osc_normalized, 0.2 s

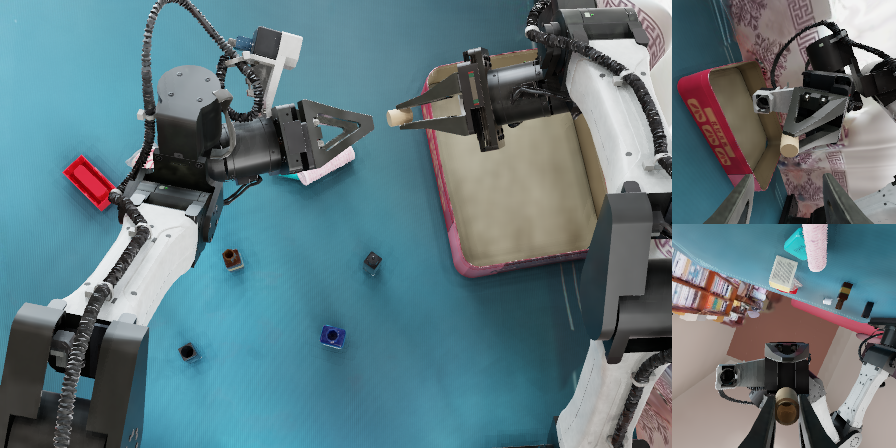R 380 -77 174, -3 94 -33, -94 -14 -31, 16. L 368 -18 181, 22 -95 -21, -26 -26 93, 49. Camera 60 19 1058, 23 -1 -97, -6 -100 0

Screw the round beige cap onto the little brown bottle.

[-0.002, 0.002, 0.004, 0.009, 0.008, -0.002, 0.98, 0.015, -0.025, 0.001, 0.001, 0.000, 0.007, -0.04]
